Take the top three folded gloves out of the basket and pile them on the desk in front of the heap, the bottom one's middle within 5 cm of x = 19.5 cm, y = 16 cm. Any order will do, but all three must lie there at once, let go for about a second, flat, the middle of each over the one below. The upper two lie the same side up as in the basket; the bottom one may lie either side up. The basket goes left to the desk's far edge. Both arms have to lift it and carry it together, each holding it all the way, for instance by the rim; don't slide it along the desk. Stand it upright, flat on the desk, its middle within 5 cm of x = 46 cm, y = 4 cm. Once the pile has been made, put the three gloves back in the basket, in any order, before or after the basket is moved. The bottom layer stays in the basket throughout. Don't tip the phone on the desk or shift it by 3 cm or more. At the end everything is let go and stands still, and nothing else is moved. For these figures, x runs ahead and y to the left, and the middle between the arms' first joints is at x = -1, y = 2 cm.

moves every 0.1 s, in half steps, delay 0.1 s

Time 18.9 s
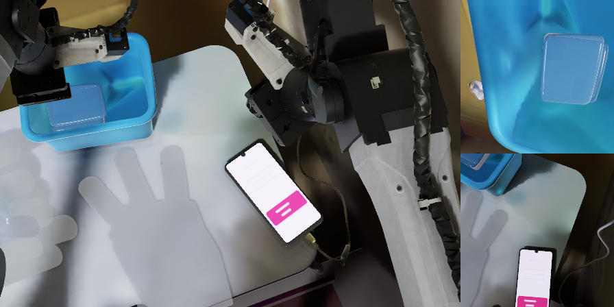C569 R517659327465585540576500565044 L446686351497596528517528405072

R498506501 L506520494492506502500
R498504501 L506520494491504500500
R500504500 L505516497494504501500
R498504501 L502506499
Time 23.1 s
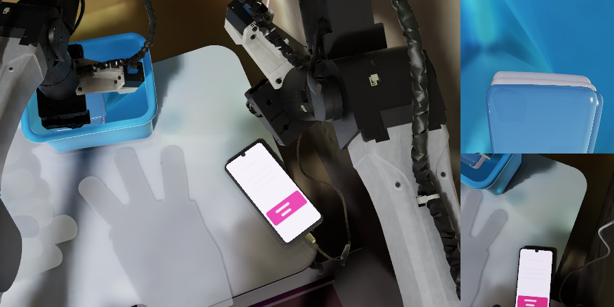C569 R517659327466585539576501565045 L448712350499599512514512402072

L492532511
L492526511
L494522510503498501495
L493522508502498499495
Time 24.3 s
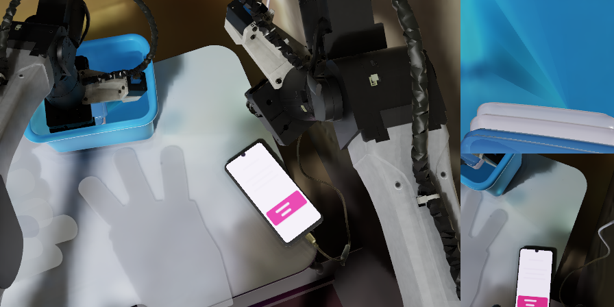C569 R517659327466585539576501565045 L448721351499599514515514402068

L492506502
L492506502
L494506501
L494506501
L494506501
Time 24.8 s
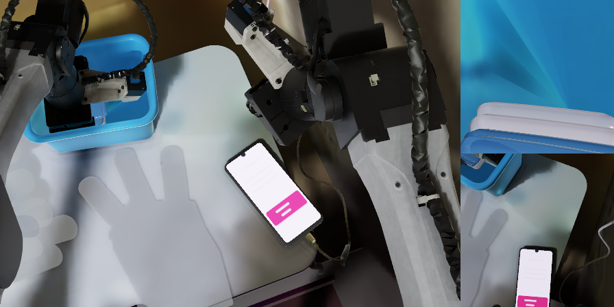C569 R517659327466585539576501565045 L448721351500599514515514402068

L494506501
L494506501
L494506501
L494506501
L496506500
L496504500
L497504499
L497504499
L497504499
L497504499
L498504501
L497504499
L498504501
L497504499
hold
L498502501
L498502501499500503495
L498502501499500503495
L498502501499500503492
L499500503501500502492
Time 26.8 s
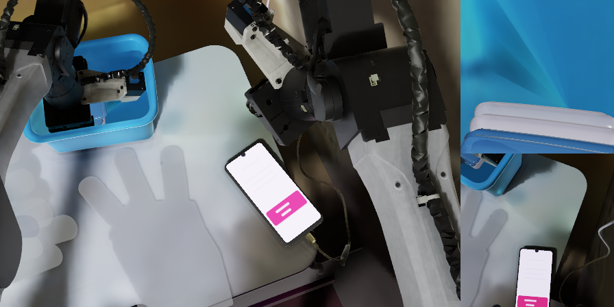C569 R517659327466585539576501565045 L448721351500599513516513402062

L499500503501500502492
L497500504501500502495
L497500504501500502495
L498494501501500502506
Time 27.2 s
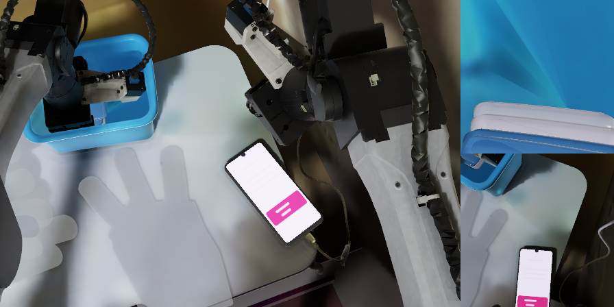C569 R517659327466585539576501565045 L448721351500599513516513402062

L498486501
L500472500
L499458498
L498434496
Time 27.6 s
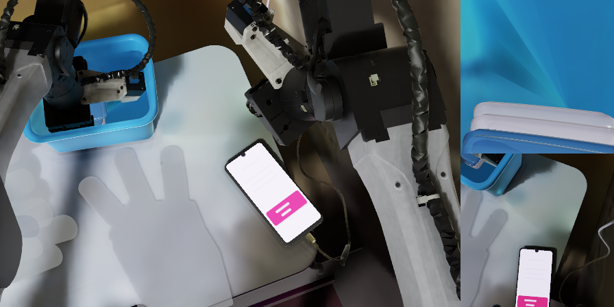C569 R517659327466585539576501565045 L447721351499599513516513402062

L502412495
L508400493
L511398492
L513420486
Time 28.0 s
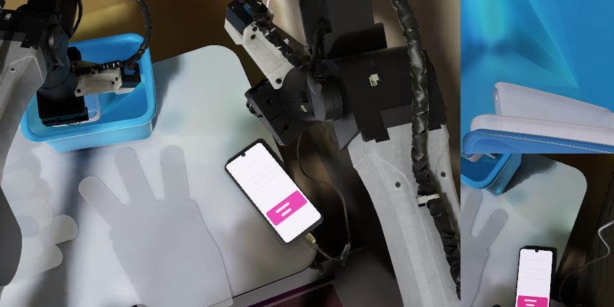C569 R517659327466585539576501565045 L446715352497599514516514402062

L514438483
L513454482
L515454485
L515454490
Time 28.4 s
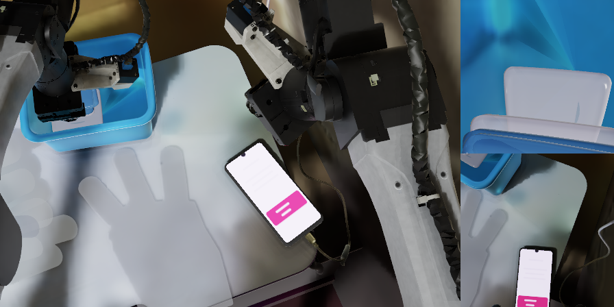C569 R517659327466585539576501565045 L445712352497599513516513402062

L515454490
L515454494
L514456497504502495500
L513460500507502496500
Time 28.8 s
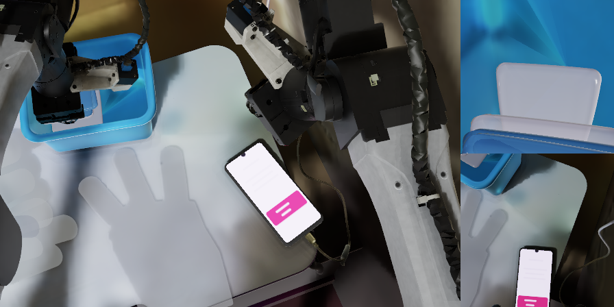C569 R517659327466585539576501565045 L445711351497599511516511402062

L510468501507500496500
L507478501
L504494500
L504510498
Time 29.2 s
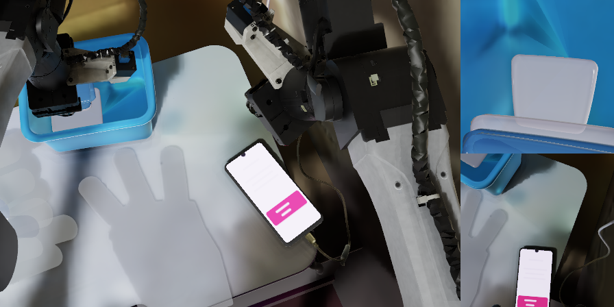C569 R517659327466585539576501565045 L446705351498599515516515403062

L504516498
L502514499
L503512501
L501510502
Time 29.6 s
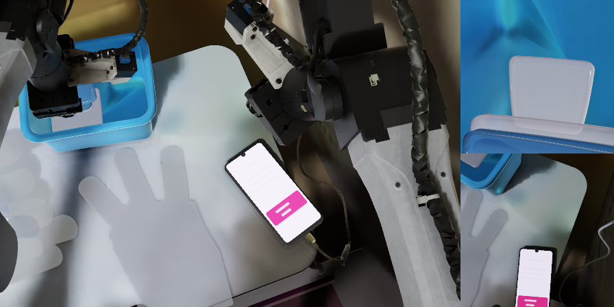C569 R517659327466585539576501565045 L446705351499599514517514402062

L500510500
L500508500
L498508501
L498506501
L498506501
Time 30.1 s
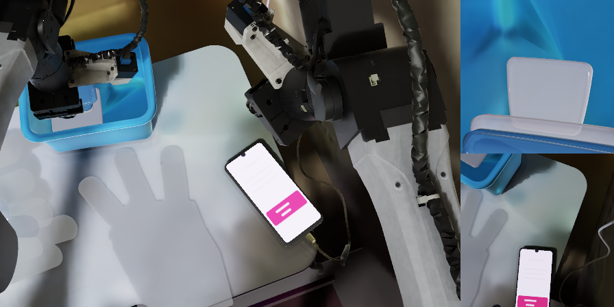C569 R517659327466585539576501565045 L446706350499599514517514402062

L500494500
L499482498503500501500
L499452498508500502500
L499424498515500503500
L501394488518500504500
L498368479521500505500
L497378452514500504500
L493402429506500503500
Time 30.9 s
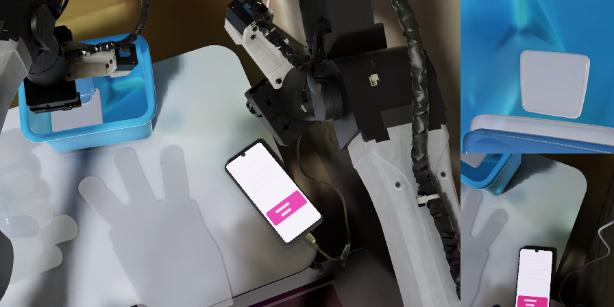C569 R517659327466585539576501565045 L448695349499598521516521403062

L491438430
L493464424497498504500
L494480421496498502500
L495484414496498502500
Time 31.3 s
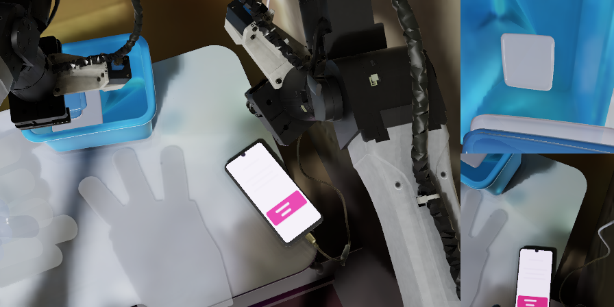C569 R517659327466585539576501565045 L447688335498599517516517403062

L496482420500498500500
L498486424502498499500
L499496423502498499500
L501510427499500498500
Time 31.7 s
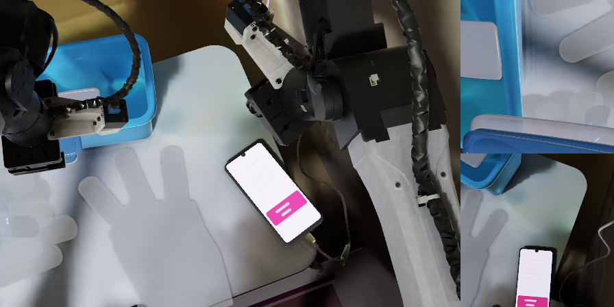C569 R517659327466585539576501565045 L447690320498599512516512402062

L503520430499500498500
L503526435501500497500
L502514458
L503514460503498496500
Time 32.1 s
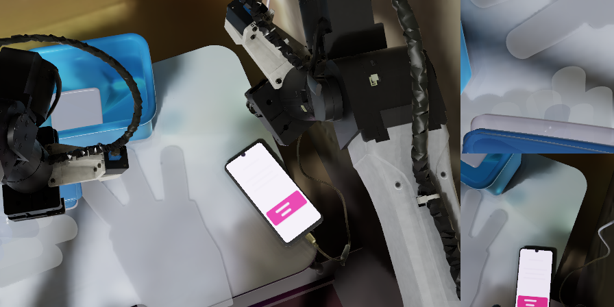C569 R517659327466585539576501565045 L447695309498600507516507402062

L504518457503498496500
L505530438500500496500
L504518452
L504518457503500496500
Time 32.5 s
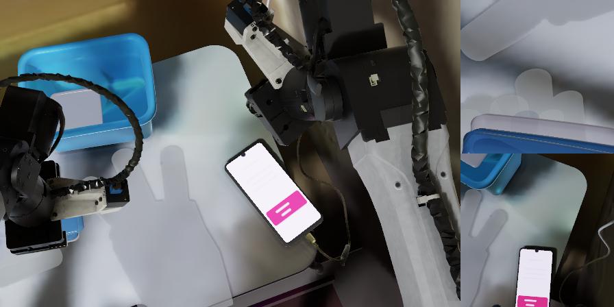C569 R517659327466585539576501565045 L447702297498600503516503401062

L504524457
L504536441501500497500
L505542438
L506542451507498496500
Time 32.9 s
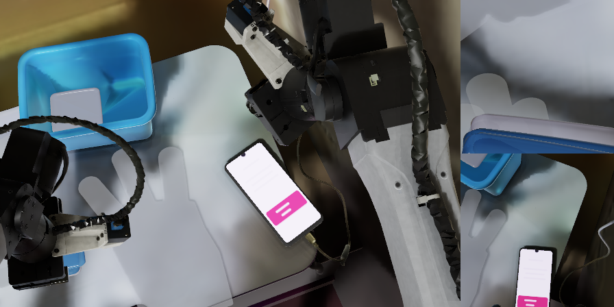C569 R517659327466585539576501565045 L447708289499600501516501401062

L506538460510498497500
L505522479512498496500
L504518495512498498500
L503518501512498498500
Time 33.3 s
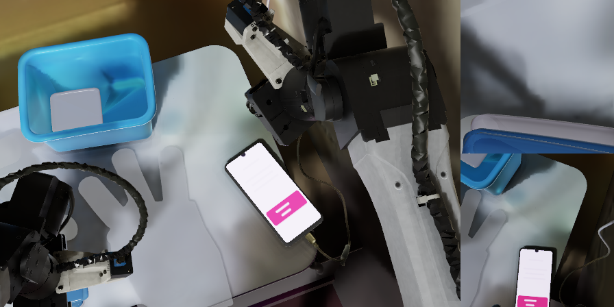C569 R517659327466585539576501565045 L447715281499600502516502401062

L504520498509500500500
L502518499509500500500
L502512504509500500500
L499508503509500500500
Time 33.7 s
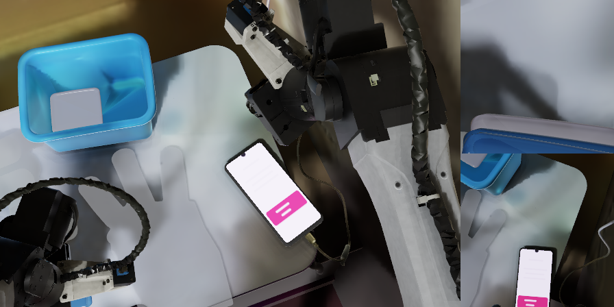C569 R517659327466585539576501565045 L448720279500600504516504401062

L500508504506500499500
L500508504506500499500
L501510506
L500508504
